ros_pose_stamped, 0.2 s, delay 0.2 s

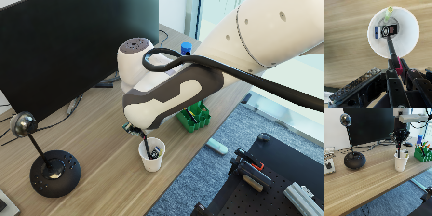R 609 113 158, 1 0 -100, 11 99 0, 14. Camera 232 436 842, 44 -49 -75, -74 -67 0
pose: {position: {x: 0.6091, y: 0.1130, z: 0.1581}, orientation: {x: 0.056, y: 0.998, z: -0.002, w: 0.005}}
gripper: {position: 0.0135}

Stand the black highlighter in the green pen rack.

pose: {position: {x: 0.6027, y: 0.0993, z: 0.2753}, orientation: {x: 0.055, y: 0.998, z: -0.003, w: -0.002}}
gripper: {position: 0.0000}
